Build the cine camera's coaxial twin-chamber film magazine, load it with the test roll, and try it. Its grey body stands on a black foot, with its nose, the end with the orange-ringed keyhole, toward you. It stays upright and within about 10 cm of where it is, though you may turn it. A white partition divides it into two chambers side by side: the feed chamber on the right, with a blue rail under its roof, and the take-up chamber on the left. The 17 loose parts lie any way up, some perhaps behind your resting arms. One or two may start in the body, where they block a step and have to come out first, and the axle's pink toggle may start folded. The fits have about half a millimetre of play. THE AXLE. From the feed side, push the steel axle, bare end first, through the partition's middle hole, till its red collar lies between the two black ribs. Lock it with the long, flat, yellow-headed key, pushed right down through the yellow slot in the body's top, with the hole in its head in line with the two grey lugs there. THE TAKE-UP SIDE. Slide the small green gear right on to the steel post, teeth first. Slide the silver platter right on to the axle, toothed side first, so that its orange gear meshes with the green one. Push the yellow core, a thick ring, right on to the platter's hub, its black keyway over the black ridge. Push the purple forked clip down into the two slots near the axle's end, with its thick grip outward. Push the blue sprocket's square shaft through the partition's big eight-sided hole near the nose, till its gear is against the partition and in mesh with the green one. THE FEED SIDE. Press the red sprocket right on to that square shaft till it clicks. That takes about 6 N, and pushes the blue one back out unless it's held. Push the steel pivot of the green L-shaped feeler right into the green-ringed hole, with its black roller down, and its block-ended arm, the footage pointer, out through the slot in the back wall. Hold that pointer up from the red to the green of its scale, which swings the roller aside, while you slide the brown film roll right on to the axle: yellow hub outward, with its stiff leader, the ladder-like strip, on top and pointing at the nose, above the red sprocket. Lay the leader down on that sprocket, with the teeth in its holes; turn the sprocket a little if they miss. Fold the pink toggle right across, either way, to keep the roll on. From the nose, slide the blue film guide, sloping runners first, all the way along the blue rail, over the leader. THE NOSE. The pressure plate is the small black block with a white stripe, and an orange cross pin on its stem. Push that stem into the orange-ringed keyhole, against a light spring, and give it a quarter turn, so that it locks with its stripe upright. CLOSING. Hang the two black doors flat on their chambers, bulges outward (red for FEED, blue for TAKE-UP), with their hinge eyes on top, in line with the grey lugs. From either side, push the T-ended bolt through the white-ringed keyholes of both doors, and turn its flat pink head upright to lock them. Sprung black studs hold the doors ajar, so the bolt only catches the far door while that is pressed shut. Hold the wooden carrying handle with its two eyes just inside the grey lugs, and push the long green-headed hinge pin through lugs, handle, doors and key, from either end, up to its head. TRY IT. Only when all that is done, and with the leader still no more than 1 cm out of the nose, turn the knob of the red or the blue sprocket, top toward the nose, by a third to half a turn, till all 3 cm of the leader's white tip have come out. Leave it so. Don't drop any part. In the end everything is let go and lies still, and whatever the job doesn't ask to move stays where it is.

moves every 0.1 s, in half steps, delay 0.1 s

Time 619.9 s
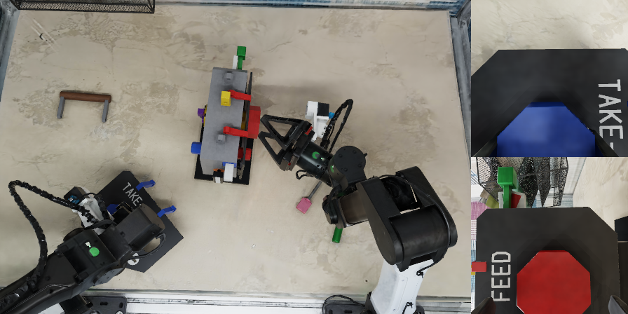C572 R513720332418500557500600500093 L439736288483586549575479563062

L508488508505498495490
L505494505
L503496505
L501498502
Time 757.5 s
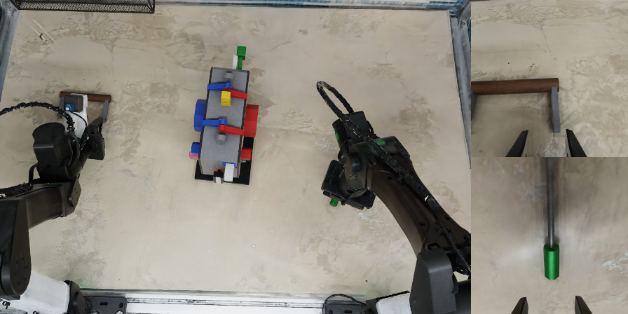C572 R555740300498600497592500461039 L421742344510555583599500488027

L510518494494494498500
L511512499497494497500
L504508499497494497500
L500504500
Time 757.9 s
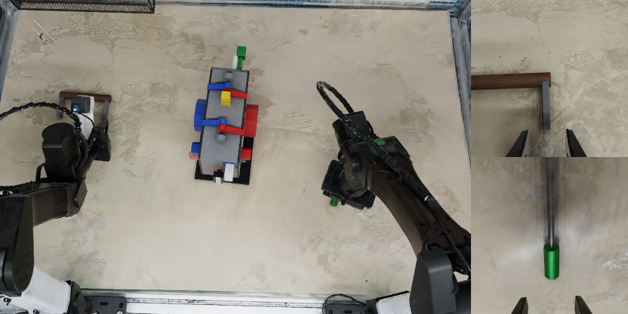C572 R555740300498600497592500461039 L424744344510557581599500488027

L496498501
L496498501
hold
hold
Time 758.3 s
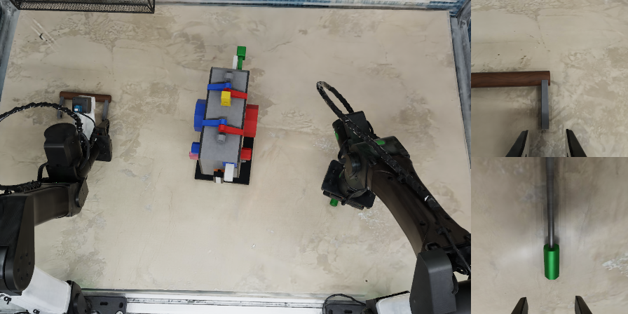C572 R555740300498600497592500461039 L423744344509557581599500490027

L498508514500496500487
L499516527502496501487
L501518527502498501493
L499516527504498501500
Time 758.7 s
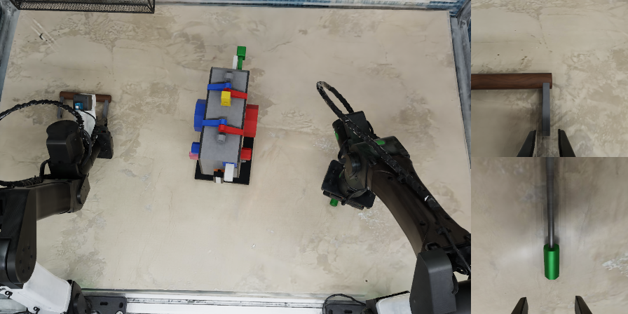C572 R555740300498600497592500461039 L423747346508559581600499491015

L499506527506498502500
L499502529506496502500
L500502525506498502500
L499502518506498502500
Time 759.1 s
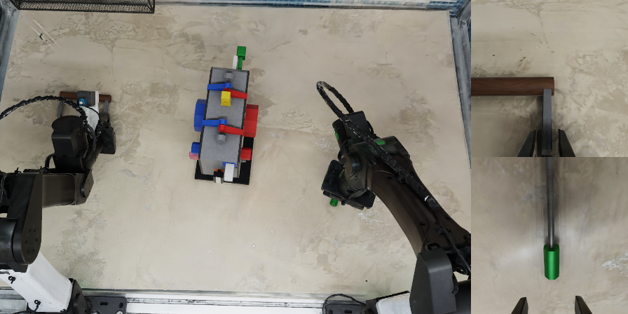C572 R555740300498600497592500461039 L423749350506558581600500492015

L500504516
L500504516
L501502519
L500500515
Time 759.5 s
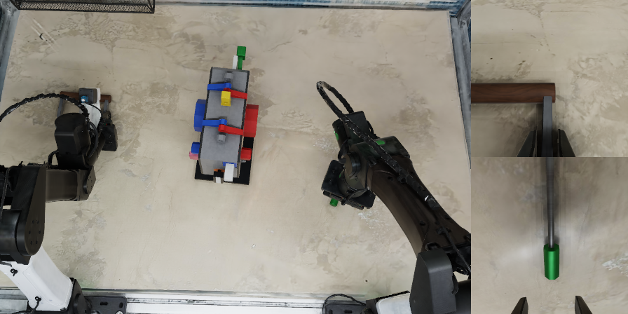C572 R555740300498600497592500461039 L423751352506558581600501493015

L500500508
L499498504
hold
hold
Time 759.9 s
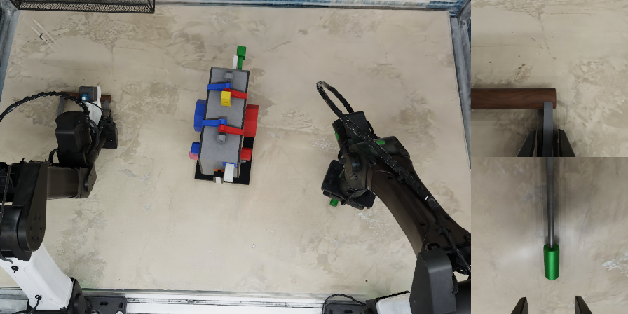C572 R555740300498600497592500461039 L423751353506557582600501493015

hold
L499498502502500501485
L499500502500500500485
L500500500500500500493
L500500500500500500493
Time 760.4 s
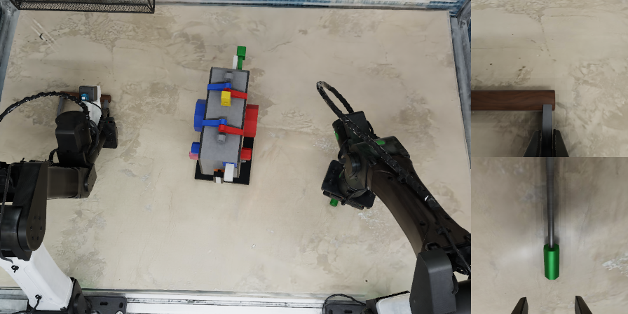C572 R555740300498600497592500461039 L423751353506557582600501493008

L500500500500500500493
L500478500
L500456500
L500434500
L499414502
L499432502
L499466496
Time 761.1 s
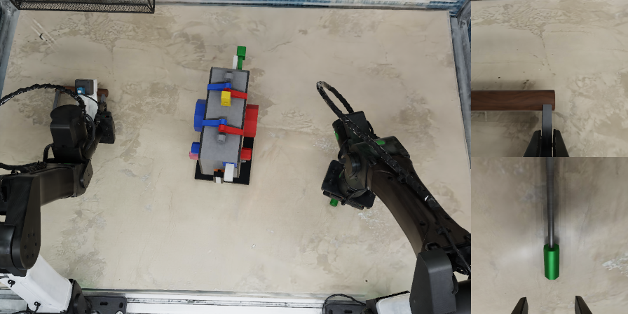C572 R555740300498600497592500461039 L423740355506554584600501493008

L499496489
L499502487494500500493
L500498492
L500494494
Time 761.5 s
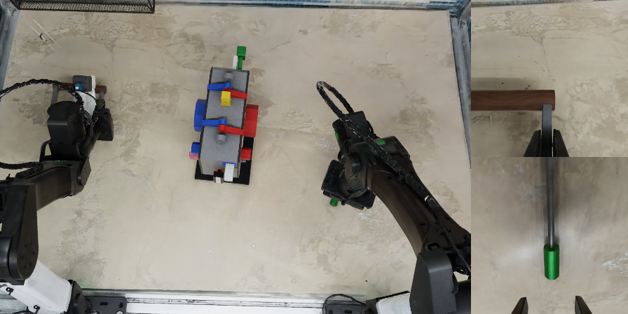C572 R555740300498600497592500461039 L423741354506557582600501493008

L499490496
L499490498
L500490500
L501498498
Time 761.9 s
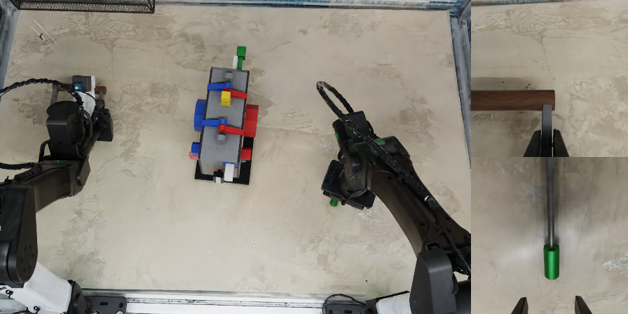C572 R555740300498600497592500461039 L423739354506556582600501493008

L499502498
hold
R500462516514498504500 L515478506498514501493
R498424532527496507500 L527454514493528504493
R483398547540494513500 L543426518492542506493
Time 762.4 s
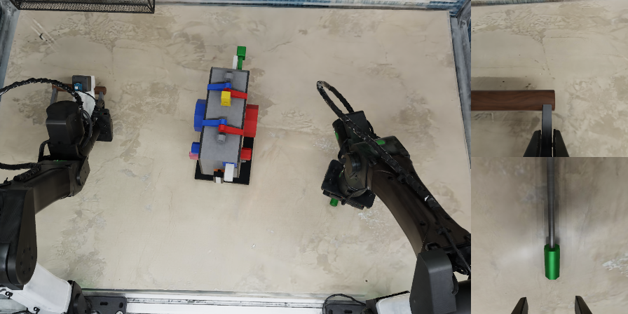C572 R555737301498600500592502461039 L424738353507559581599501490008

R470386552548492515500 L556406517495550505493
R454394548547490517500 L561408498493556504493
R444404545545490518500 L564420478486558505493
R434404545546490521500 L572424463486560505493
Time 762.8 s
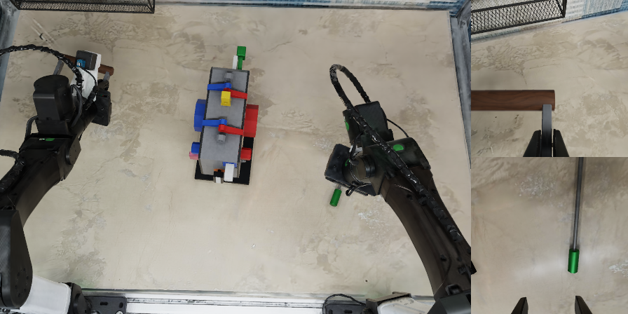C572 R551722309491597522593516467039 L432720357524558578595504468008

R429394547550492524500 L581422453489562503493
R426384544550494528500 L586418442492562500493
R425378542550494530500 L590416435492564498493
R423374533549494532500 L598420429495564497493
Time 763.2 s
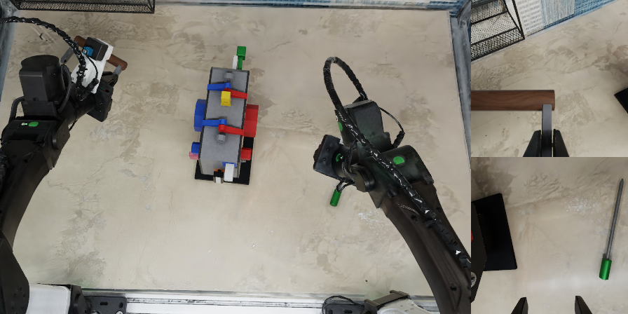C572 R541708314480589541592531476039 L441706352542560568583505445008

R422370529551492534500 L603424426497562495493
R426376520547494533500 L602442428497558495493
R433382517543494534500 L597454433498552493493
R440390515539494531500 L586462442498546493493
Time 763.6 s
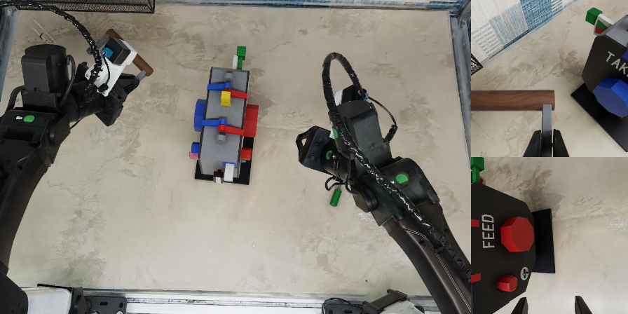C572 R530695316467577555588546488039 L455695343559559555566505425008

R439398511537494531500 L583464446500542494493
R434400507537494531500 L585460446502542492493
R434400507537494531500 L582460448502540492493
R433418519535496530500 L583464446502540492493
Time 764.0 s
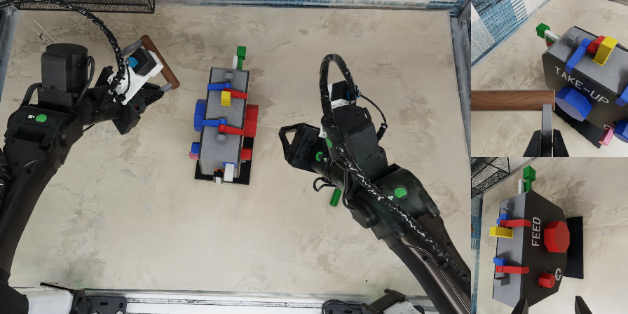C572 R521686315457566561582557497039 L467691335569559543551503414008

R431436533532500527500 L585466446502540492493
R429452541531500525500 L585472446502540492493
R449468536522502518500 L583474444502540492493
R472478528515504512500 L579478445500538492493
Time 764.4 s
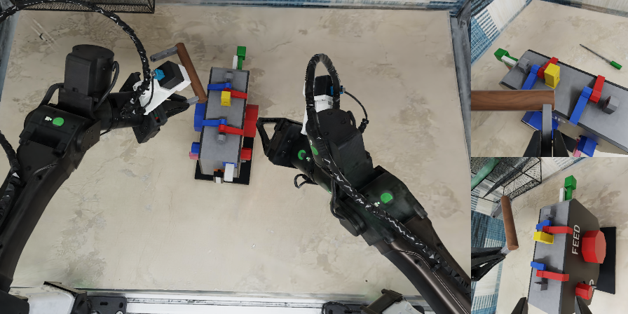C572 R511681319449555566577564506039 L480687327576557532535505407008

R491478516512504509500 L574482447500536492493
R495480511512504509500 L555488463498528493493
R494482509511502507500 L548492467498524493493
R496484507509502506500 L541496472497522495493
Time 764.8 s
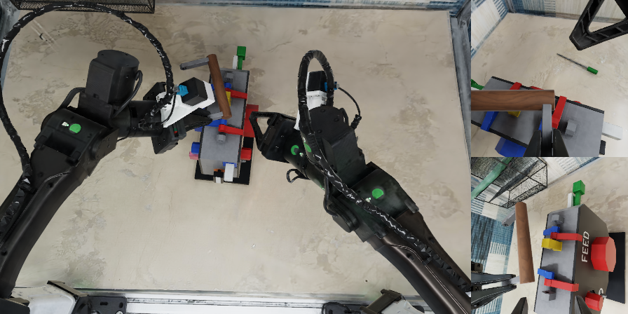C572 R510680320449553568575565506039 L488684321581555522523505403008

R497484505509502505500 L541496470497522495493
R497488503505500503500 L538496473497522495493
R498492499 L533496478497520495493
R501492498 L529496483495518495493
